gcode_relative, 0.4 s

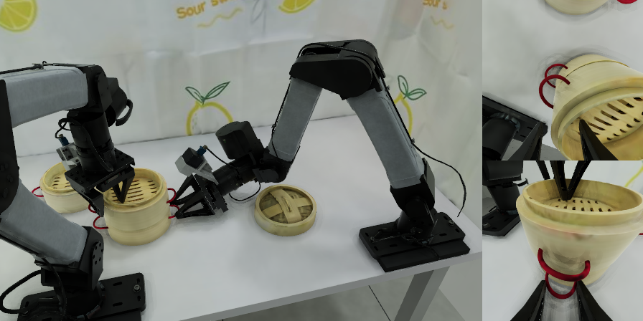R 176 131 28, -17 93 -33, 98 18 0, 37. L 147 255 95, -1 1 -100, 62 -79 -1, 45. Camera -422 148 595, 77 -20 -60, -25 -97 0

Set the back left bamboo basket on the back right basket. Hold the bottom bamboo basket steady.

T1 G91 G1 X0.0 Y0.0 Z0.0 A0.0 B0.0 C0.0 S36.2
T2 G91 G1 X0.3 Y0.0 Z0.3 A0.0 B0.0 C0.0 S45.5
